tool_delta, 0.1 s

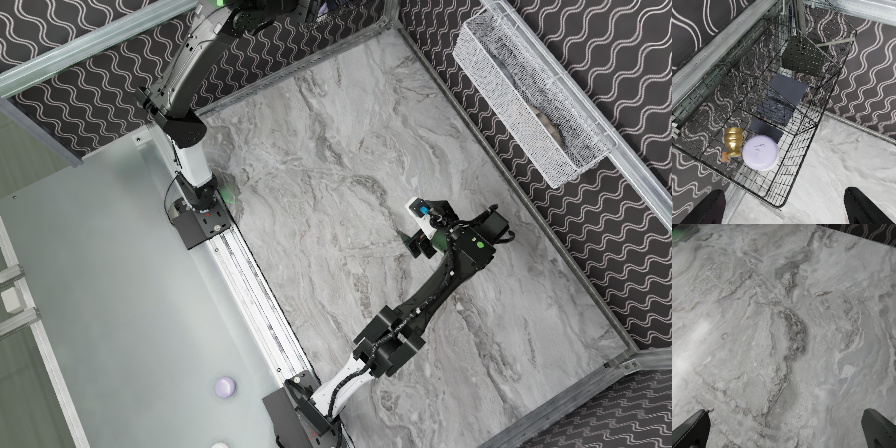R 180 1065 351, -51 57 64, 71 -14 69, 89. L -58 796 750, 44 55 71, 85 -1 -53, 70. Camera 1238, 0 95 30, 100 0 0

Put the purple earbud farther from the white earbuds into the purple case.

R500500500500500500501 L486508486497498503512
